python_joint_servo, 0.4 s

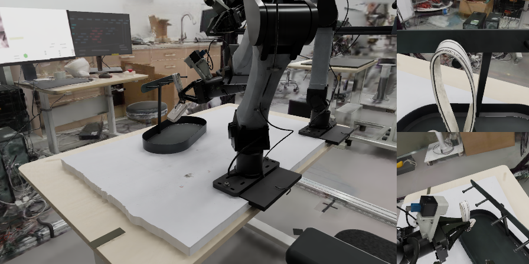R joints 15 91 95 -57 -63 -33, 306 8 335, 4 93 -37, 95 -14 -26, 33. L joints -41 58 20 8 -59 -27, 282 172 154, 90 34 -26, 36 -93 2, 11. Camera -306 743 327, 64 -69 -34, -74 -68 0
right.servo_j([0.264, 1.590, 1.657, -0.987, -1.092, -0.577])
right.gripper.move(0.033)
left.servo_j([-0.724, 1.014, 0.342, 0.143, -1.025, -0.478])
left.gripper.move(0.011)

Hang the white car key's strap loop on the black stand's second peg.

right.gripper.move(0.034)
left.servo_j([-0.695, 1.055, 0.328, 0.206, -0.991, -0.432])
left.gripper.move(0.000)
